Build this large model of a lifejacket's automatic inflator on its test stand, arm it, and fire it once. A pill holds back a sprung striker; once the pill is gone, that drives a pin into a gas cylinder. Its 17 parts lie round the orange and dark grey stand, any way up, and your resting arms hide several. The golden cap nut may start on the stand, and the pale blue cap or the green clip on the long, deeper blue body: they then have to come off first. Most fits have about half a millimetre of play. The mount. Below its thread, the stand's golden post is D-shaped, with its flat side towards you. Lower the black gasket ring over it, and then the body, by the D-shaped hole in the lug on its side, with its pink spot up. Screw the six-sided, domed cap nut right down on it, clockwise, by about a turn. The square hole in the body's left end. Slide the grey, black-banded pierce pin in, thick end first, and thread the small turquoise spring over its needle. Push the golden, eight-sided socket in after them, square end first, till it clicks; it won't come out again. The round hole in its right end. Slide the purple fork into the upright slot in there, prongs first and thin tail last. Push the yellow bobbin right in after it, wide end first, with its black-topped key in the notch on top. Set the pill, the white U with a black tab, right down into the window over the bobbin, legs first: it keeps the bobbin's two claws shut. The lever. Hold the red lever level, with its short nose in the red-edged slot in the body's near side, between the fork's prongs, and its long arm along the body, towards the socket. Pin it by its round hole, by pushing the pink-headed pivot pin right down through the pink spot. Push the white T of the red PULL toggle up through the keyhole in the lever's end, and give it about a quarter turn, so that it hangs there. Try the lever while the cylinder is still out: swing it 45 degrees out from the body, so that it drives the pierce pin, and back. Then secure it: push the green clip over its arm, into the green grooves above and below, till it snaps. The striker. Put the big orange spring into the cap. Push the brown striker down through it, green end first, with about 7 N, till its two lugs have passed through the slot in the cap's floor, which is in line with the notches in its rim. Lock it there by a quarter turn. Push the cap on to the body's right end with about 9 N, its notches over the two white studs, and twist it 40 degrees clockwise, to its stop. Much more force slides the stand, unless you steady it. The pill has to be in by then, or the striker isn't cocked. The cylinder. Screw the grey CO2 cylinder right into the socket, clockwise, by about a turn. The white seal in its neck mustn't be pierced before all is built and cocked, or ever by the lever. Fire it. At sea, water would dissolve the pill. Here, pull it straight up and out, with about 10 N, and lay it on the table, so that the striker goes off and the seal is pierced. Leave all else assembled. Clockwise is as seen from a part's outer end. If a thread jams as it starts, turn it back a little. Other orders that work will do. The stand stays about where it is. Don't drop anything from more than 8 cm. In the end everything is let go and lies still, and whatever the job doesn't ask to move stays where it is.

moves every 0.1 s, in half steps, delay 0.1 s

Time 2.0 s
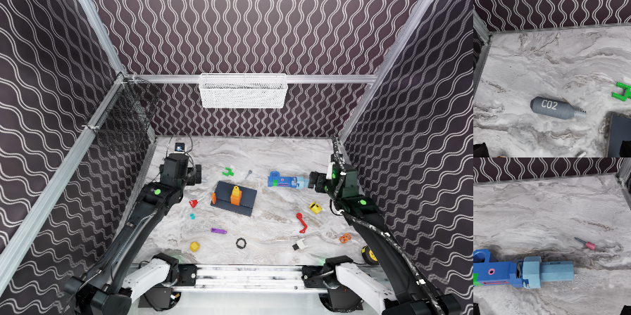C552 R586659357507562578599501490093 L450652360490561578599511504093

R476456451467498501500 L519476437461496496500
R476460446465498500500 L521480433459498495500
R474460445463498499500 L521482429457498494500
R474464441463496499500 L524486424455498494500
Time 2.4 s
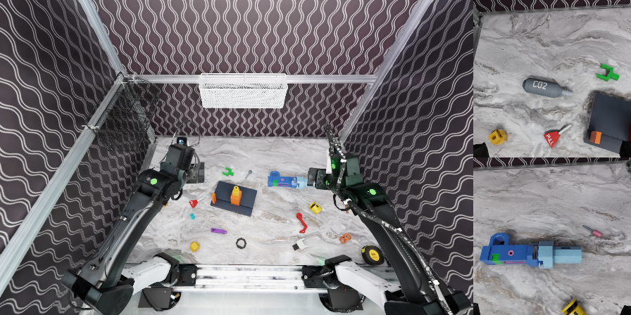C552 R580650353503572569600501494093 L455645353493573569600508502093

R472466437462496498500 L527488418453498493500
R475474436462498498500 L527492418453498493500
R479480441464498498500 L520498423455498494500
R487488446469500498500 L514502429460498497500
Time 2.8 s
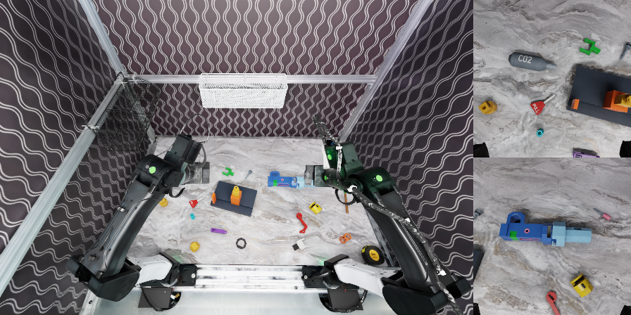C552 R573643347500582558600501499093 L461640345499584555600502499093

R496494456476502497500 L504506442468498500500
R496494460479500500500 L498508457476498502500
R493492464481500501500 L492508470485496503500
R490490469483500502500 L493508480489498503500
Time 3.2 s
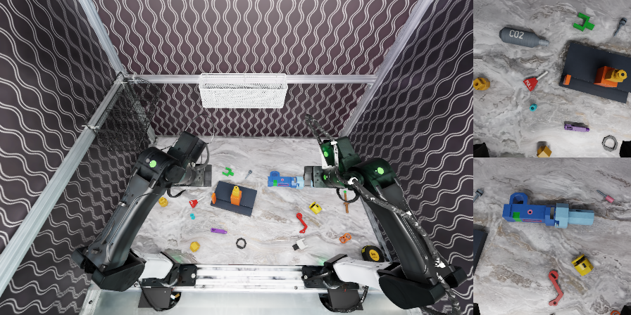C552 R572642344500586550600500500093 L463640340500589546600501499093

R489490471484498500500 L495506485492498502500
R491492472486498501500 L496504486494500503500
R491492472486498501500 L495504488494500503500
R491490472486500501500 L496502491
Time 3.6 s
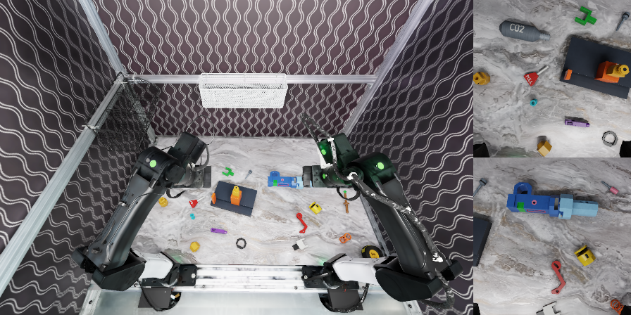C552 R570640342499589546600500501093 L462641339499590544600501500093

R495492476488500500500 L498500496
R498496480490502501500
R503500483493502500500
R502498485
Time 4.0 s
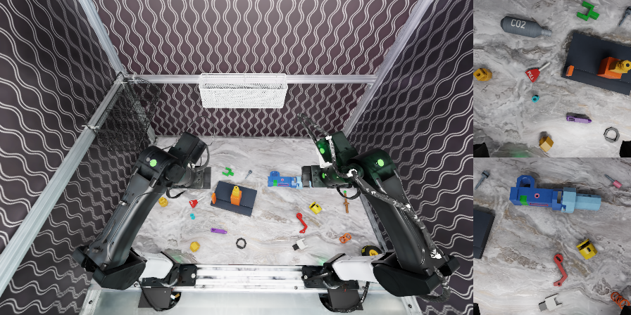C552 R569639340499591542600500502093 L462641338498591542600502500093

R503498488
R502498489
R501498491
R500498493
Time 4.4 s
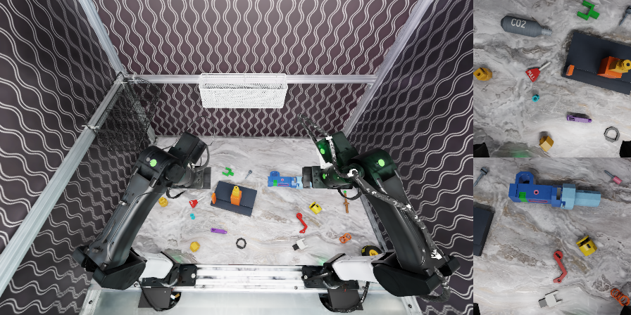C552 R569639339499591541600500501093 L462641338498591542600502500093

hold
hold
hold
hold
